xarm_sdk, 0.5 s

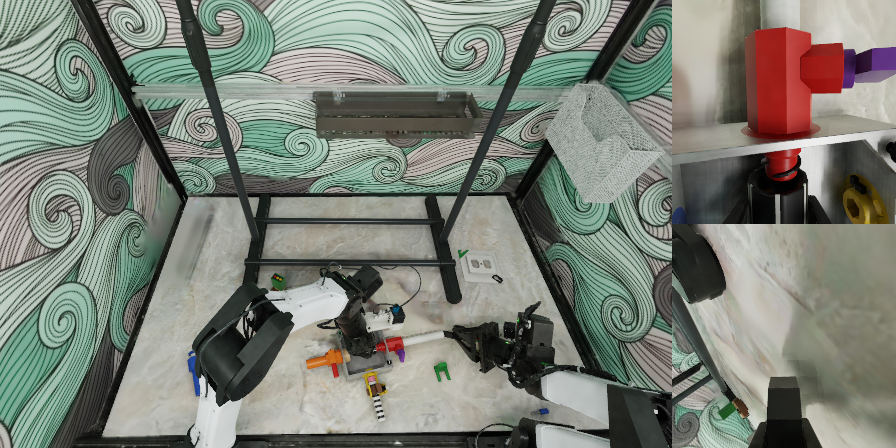R 252 -241 31, 59 52 -62, -66 -13 -74, 14. L 223 -9 27, -21 -35 -91, -94 -18 29, 29. Camera -52 74 844, 63 -1 -78, -1 -100 1
right.set_servo_cartesian([252.2, -240.9, 31.4, -130.2, 15.2, -61.4])
right.set_gripper_position(123)
left.set_servo_cartesian([222.6, -8.8, 27.4, 162.6, -16.8, -73.7])
left.set_gripper_position(256)

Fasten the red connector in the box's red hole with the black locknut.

right.set_servo_cartesian([252.7, -240.1, 34.0, -129.6, 15.7, -61.2])
right.set_gripper_position(0)
left.set_servo_cartesian([218.7, -17.0, 29.4, 161.2, -18.2, -74.2])
left.set_gripper_position(0)
